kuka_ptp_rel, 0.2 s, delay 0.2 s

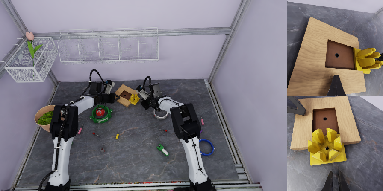R joints 19 135 97 -9 -22 -23, 545 -58 23, 49 54 -68, 75 -66 1, 11. L joints -11 140 103 -7 36 -6, 575 98 30, 46 -68 -57, -46 -73 50, 0. Camera -106 -60 888, 63 -1 -78, -2 -100 -1

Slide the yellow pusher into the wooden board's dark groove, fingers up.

R: PTP_REL {A1 -0.04, A2 -0.13, A3 -0.21, A4 0.16, A5 -0.14, A6 0.17}
R: GRIP(9.9)
